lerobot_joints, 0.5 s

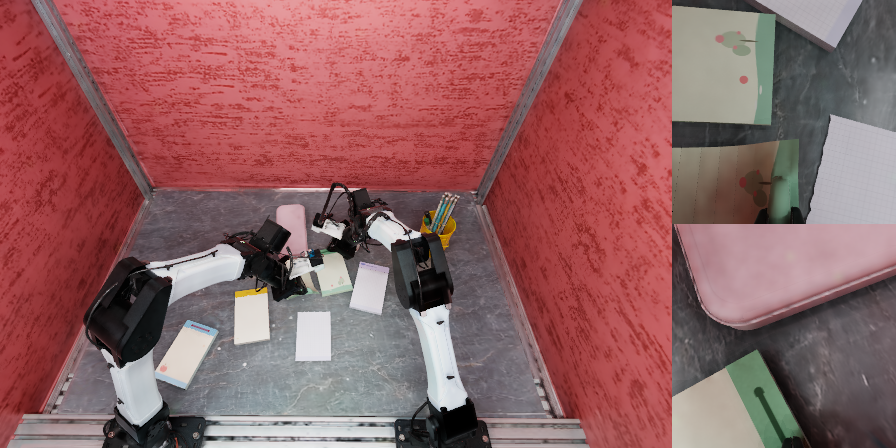R joints 18 138 108 -37 -32 -51, 489 -59 28, 14 58 -80, 97 -25 -1, 0. L joints -33 109 73 -30 24 34, 325 13 74, 8 -55 -83, -95 -28 9, 8. Camera -118 -63 884, 63 -1 -77, 1 -100 2
{"right_j1.pos": 17.9, "right_j2.pos": 137.8, "right_j3.pos": 107.5, "right_j4.pos": -37.2, "right_j5.pos": -32.3, "right_j6.pos": -51.2, "right_grip.pos": 0, "left_j1.pos": -32.8, "left_j2.pos": 109.1, "left_j3.pos": 73.1, "left_j4.pos": -29.7, "left_j5.pos": 24.2, "left_j6.pos": 33.6, "left_grip.pos": 9}

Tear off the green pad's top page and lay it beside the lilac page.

{"right_j1.pos": 18.7, "right_j2.pos": 135.8, "right_j3.pos": 113.1, "right_j4.pos": -46.5, "right_j5.pos": -31.8, "right_j6.pos": -51.9, "right_grip.pos": 0, "left_j1.pos": -32.1, "left_j2.pos": 100.1, "left_j3.pos": 54.4, "left_j4.pos": -11.5, "left_j5.pos": 27.0, "left_j6.pos": 35.0, "left_grip.pos": 0}
